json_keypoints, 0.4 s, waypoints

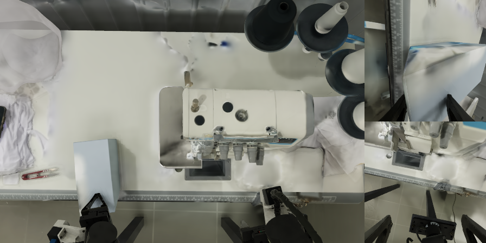R 173 -161 244, 35 8 -93, 21 -98 0, 93. L 186 231 96, 63 17 -75, 75 8 65, 52. Camera 286 29 925, 15 -1 -99, 1 -100 2
{"right": {"points": [131.1, -170.9, 355.6, 161.1, -106.3, 243.8, 185.2, -216.2, 243.4]}, "left": {"points": [109.5, 210.9, 186.7, 212.8, 234.3, 119.8, 158.4, 228.2, 72.6]}}

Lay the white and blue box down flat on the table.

{"right": {"points": [131.2, -170.9, 355.7, 160.9, -106.0, 243.9, 185.3, -216.5, 243.4]}, "left": {"points": [106.5, 210.6, 187.2, 210.5, 230.6, 121.2, 160.2, 224.1, 75.4]}}
